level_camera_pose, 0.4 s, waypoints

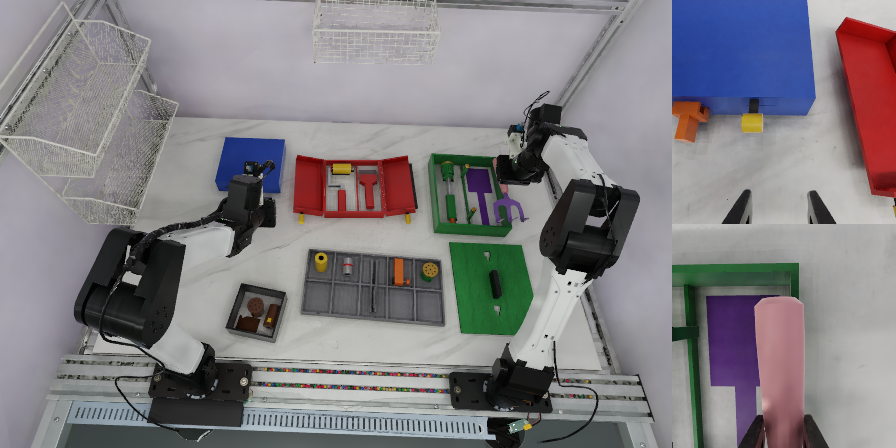R 454 780 600, 1 95 32, 100 1 -5, 22. L -166 784 517, 5 68 74, 100 -3 -4, 31. Camera 853, 2 86 51, 100 -2 0
R613695400501595532600501495022 L458696379505568574600497496031

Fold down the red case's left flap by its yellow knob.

R604690403503589545600500493000 L466692375499562578600496504032
